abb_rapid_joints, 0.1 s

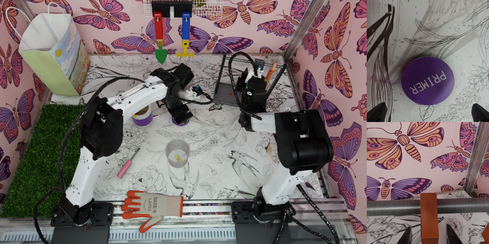R joints 8 104 44 53 21 2, 491 -306 177, 96 -24 -11, -25 -97 0, 36. L joints -40 133 114 -61 4 19, 372 -22 65, 10 -17 -98, -86 -51 0, 92. Camera -93 -21 849, 47 -2 -88, -2 -100 2
T_ROB_R: MoveAbsJ [7.7,103.8,44.2,52.8,21.5,1.6], vmax, fine, tool0;
T_ROB_R: g_MoveTo 36.1;
T_ROB_L: MoveAbsJ [-40.5,133.0,114.0,-60.7,3.8,19.4], vmax, fine, tool0;
T_ROB_L: g_MoveTo 92.4;

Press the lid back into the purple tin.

T_ROB_R: MoveAbsJ [7.7,103.7,44.4,51.9,21.5,1.6], vmax, fine, tool0;
T_ROB_R: g_MoveTo 36.6;
T_ROB_L: MoveAbsJ [-40.0,133.1,112.3,-57.5,4.9,23.1], vmax, fine, tool0;
T_ROB_L: g_MoveTo 92.8;
